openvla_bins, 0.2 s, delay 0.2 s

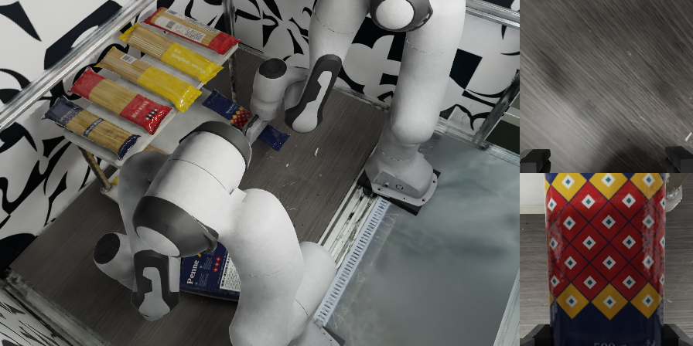R 2 -136 1346, -11 47 88, 53 -72 45, 59. L -269 303 1148, 20 51 84, -23 -81 54, 77. Camera 1177, -2 -53 -84

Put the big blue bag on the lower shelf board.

113 121 137 132 122 131 57 133 136 122 122 123 111 255
